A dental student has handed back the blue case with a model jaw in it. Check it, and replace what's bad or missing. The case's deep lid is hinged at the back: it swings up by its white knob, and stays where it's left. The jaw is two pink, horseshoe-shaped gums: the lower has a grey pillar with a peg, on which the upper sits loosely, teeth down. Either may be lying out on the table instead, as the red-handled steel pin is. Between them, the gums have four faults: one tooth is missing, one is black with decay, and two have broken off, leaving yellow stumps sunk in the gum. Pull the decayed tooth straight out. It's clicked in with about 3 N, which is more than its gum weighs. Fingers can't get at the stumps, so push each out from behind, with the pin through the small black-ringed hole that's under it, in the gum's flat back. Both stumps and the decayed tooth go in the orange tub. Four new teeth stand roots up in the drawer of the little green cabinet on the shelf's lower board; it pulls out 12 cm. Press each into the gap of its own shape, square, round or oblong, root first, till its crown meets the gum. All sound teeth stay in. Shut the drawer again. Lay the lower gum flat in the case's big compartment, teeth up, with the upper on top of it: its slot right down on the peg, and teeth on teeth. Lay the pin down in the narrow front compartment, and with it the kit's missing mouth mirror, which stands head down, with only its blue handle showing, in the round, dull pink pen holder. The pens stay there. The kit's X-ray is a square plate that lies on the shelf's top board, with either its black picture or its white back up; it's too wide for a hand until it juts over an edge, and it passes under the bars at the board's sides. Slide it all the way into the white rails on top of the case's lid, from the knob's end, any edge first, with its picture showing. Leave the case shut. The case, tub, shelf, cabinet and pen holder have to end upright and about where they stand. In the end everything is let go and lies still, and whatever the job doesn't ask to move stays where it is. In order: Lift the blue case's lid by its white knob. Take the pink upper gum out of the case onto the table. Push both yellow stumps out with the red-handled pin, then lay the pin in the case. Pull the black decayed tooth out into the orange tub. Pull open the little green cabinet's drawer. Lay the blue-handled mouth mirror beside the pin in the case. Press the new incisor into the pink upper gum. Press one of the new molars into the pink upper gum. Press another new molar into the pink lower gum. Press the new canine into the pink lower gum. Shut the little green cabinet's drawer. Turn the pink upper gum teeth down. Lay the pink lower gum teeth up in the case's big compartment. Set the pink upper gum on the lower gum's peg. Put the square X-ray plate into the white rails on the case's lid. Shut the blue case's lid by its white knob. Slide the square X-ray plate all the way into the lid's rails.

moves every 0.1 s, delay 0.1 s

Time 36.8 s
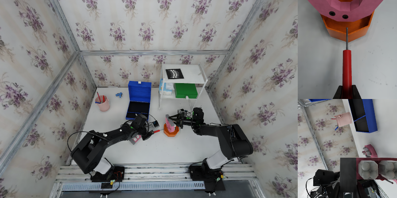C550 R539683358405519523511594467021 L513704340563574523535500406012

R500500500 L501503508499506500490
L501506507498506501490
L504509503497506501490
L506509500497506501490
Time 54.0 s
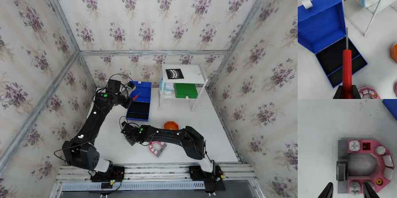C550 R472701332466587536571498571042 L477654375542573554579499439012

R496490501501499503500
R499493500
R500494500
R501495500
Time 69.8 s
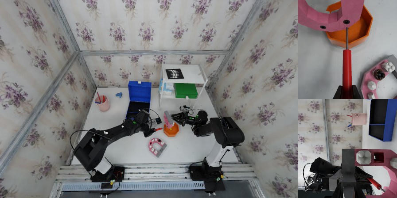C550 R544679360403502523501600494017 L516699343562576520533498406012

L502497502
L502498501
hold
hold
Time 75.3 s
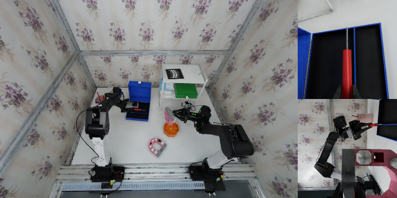C550 R544667361403502523501600493017 L476699387565574518493529405012

L502507484493502496490
L502507484493502496490
L501506486493501496490
L500505489494500497490
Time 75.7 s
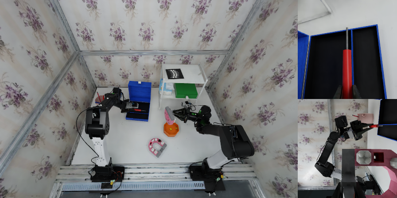C550 R544667361403502523501600494017 L476700385567573515492527404012

L500503494497500498490
L500501496
hold
hold
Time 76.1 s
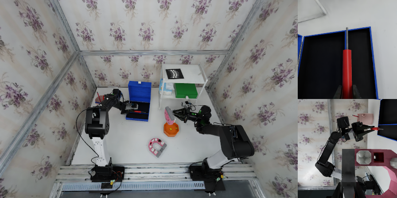C550 R544667361403502523501600494017 L476701383568572512492524403012

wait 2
L498506501
L496514500
L495519501
L496520502501500499490
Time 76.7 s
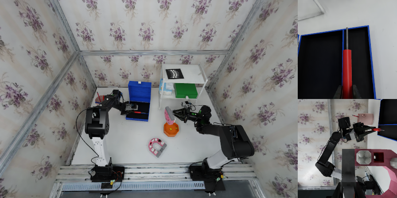C550 R544666361403502523501600494017 L475704382568572512493523403012

L497517504
L499513505
L500511505
L501510505
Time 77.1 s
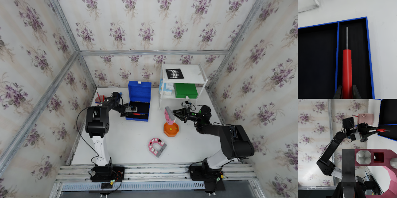C550 R544666361403502523501600494017 L475708382569572512493523403012

L501510504
L500510503
L500510503
L500508503
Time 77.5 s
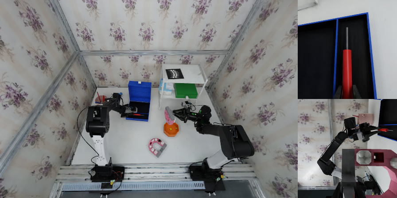C550 R544666361403502523501600494017 L475711382569572512493523403012

L500506504
L500504503
L500503503
L500502502
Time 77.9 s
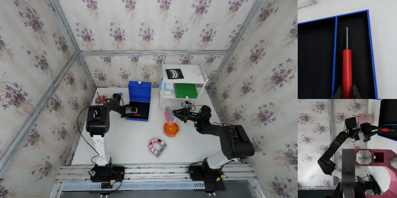C550 R544666361403502523501600494017 L475712382569571512493524403012

L500502502
L500502502
L500502501
hold
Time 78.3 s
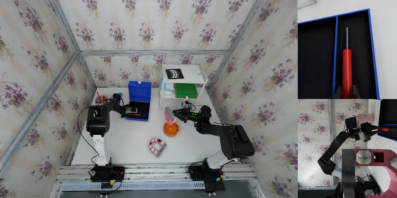C550 R544666361403502523501600494017 L475712382569571513493524403012

hold
hold
hold
R475509490510498492490 L500501500
R451518480520496485490 L500503500
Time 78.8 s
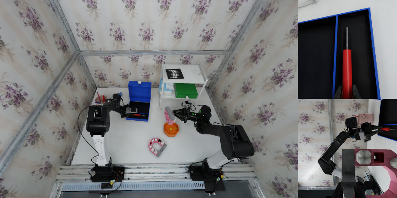C550 R540668359402504521503600498017 L475712383569571513493524403012

R432524471530492477490 L500502500500500500514
R429527470537491472490 L500502500500500500510
R436528478541490469490 L500501500500500500508
R439527483543487468490
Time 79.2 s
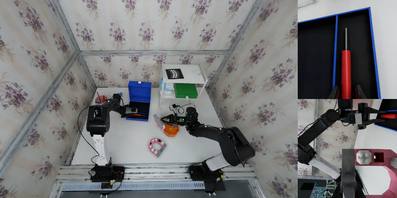C550 R515676346403523509525592531017 L475713383569571513493525403022

R444526485544483468490
R448530484542479468490
R453535483540474467490 L500485500
R456535482538471468490 L500470500
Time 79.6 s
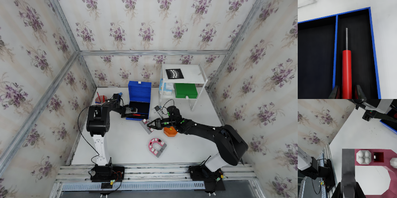C550 R497681340410544502534567566017 L475713382569571513493524403022

R459531481537467470490 L500454500
R462528479536463471490 L500441502
R468526479533462474490 L500448502503500501500
R473524480529463476490 L500462499
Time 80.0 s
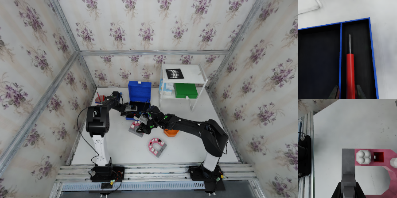C550 R479690334428569492515526595017 L475702383569571512493524403022

R481524481525465478490 L500478497
R485522483522467479490 L500486497
R492524485516473483490 L500486499
R498526488512478486490 L500486501
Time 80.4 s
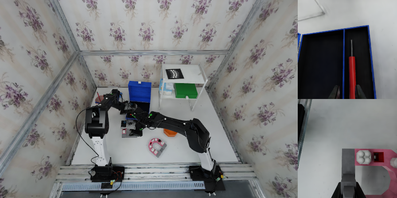C550 R471695331441580489490506599017 L475701382569571511493522403022

R506532491507486489490 L500486502503500500500
R507534494504491492490 L500487503504500500500
R505529496502495495490 L500492502
R504525496501496497490 L500497501
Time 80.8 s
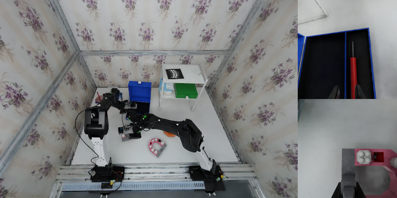C550 R472704329449585488480501598017 L475697383569571513493525403022

R502521496500497498490
R501518496 L500502501
R501513496 L500502501
R501510495 L500502501
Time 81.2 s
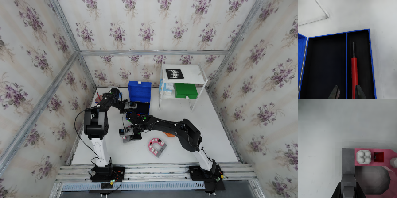C550 R472708330449585489480501598017 L475697383569571513493525403022

R502507495 L500502501
R503507495 L500502500
R503507494499498498490 L500502500
R503507494499498498490 L500502500
